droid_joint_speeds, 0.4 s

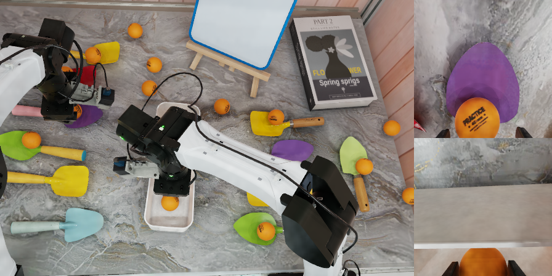R joints 53 114 92 -70 1 -31, 222 -9 81, -1 -3 -100, 99 -10 -1, 38. L joints -10 120 95 -61 0 81, 409 233 43, 5 -1 -100, -100 1 -5, 56. Camera -4 0 856, 38 -10 -92, -4 -100 9

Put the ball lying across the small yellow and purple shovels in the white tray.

[0.00, 0.05, -0.10, 0.16, 0.00, 0.00, 0.48, -0.01, 0.03, -0.05, 0.08, 0.00, -0.01, 0.49]
